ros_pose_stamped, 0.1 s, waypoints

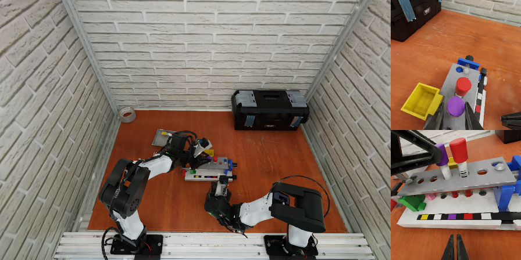R 236 -8 52, 91 18 -38, 9 -97 -24, 3. L 336 19 116, 22 -85 -48, -95 -30 10, 24. Camera -118 80 895, 62 0 -78, 0 -100 1
right_pose: {position: {x: 0.2359, y: -0.0075, z: 0.0518}, orientation: {x: -0.829, y: 0.027, z: -0.544, w: 0.126}}
right_gripper: {position: 0.0033}
left_pose: {position: {x: 0.3364, y: 0.0188, z: 0.1158}, orientation: {x: 0.707, y: -0.489, z: 0.386, w: 0.337}}
left_gripper: {position: 0.0240}

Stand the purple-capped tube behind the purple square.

right_pose: {position: {x: 0.2361, y: -0.0075, z: 0.0519}, orientation: {x: -0.830, y: 0.030, z: -0.542, w: 0.128}}
right_gripper: {position: 0.0029}
left_pose: {position: {x: 0.3350, y: 0.0190, z: 0.1175}, orientation: {x: 0.705, y: -0.489, z: 0.386, w: 0.338}}
left_gripper: {position: 0.0517}
